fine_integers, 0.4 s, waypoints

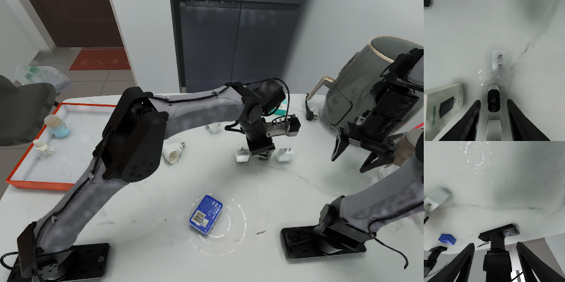R 160 -400 126, -27 19 -94, -53 -85 -2, 70. L 264 -219 51, -1 -48 -88, -100 1 1, 46. Camera -84 -2 563, 60 -8 -79, -9 -100 4
15963,-39962,12595,-28761,8143,4835,7025,26374,-21948,5075,19292,-19429,4905,4641

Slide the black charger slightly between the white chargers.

15974,-39985,12573,-28721,8266,4823,6997,26340,-22346,3275,19459,-19346,4857,4541
